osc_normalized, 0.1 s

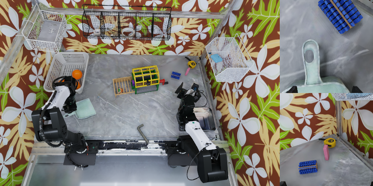R 321 -345 203, 92 -37 -13, -38 -91 -13, 92. L 227 407 92, -7 39 -92, 90 41 10, 61. Camera -161 -26 981, 49 -2 -87, 0 -100 2

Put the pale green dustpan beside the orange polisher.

[0.000, 0.000, 0.000, 0.000, 0.000, 0.000, -1.00, -0.008, 0.008, -0.003, -0.018, 0.008, 0.024, -0.32]
